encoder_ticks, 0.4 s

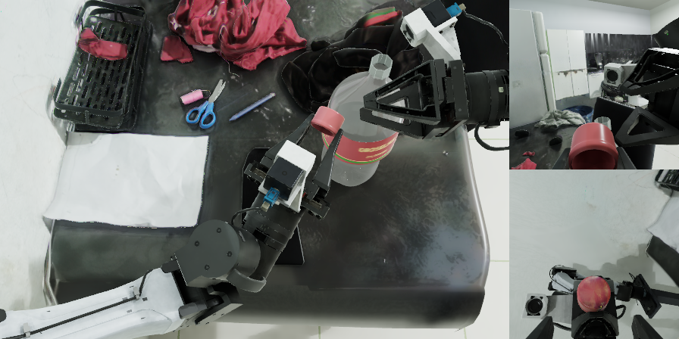R joints 12 84 84 -29 -79 44, 287 -76 387, -4 99 -9, 30 -8 -95, 60. L joints -63 78 47 50 -30 16, 265 -19 372, 82 -49 28, -48 -87 -11, 34. Camera -13 18 870, 42 7 -91, 3 -100 -7
2190,2999,3003,1721,1153,2551,60,1335,2934,2581,2617,1701,2229,34

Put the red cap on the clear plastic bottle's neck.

2190,3002,3003,1715,1156,2546,60,1337,2934,2577,2636,1705,2232,29
